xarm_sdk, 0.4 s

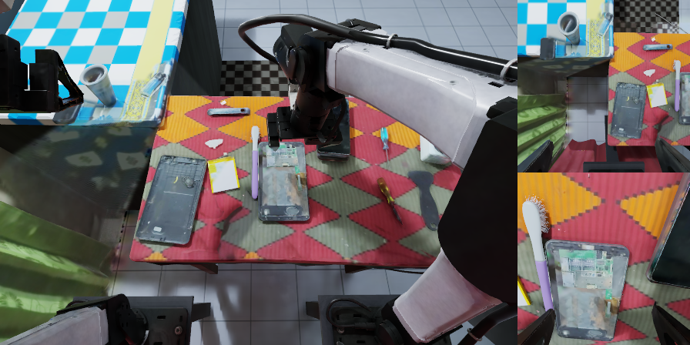R 336 -81 76, 7 4 -100, 8 -100 -4, 88. L 276 272 295, 44 -1 -90, -1 -100 1, 92. Camera 52 -1 552, 42 0 -91, -1 -100 0
right.set_servo_cartesian([336.5, -81.0, 75.6, -177.9, -3.9, 4.4])
right.set_gripper_position(811)
left.set_servo_cartesian([276.2, 272.2, 294.9, 179.6, -26.4, -0.3])
left.set_gripper_position(850)

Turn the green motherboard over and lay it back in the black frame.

right.set_servo_cartesian([350.8, -61.8, 68.5, -178.4, -4.4, 4.5])
right.set_gripper_position(806)
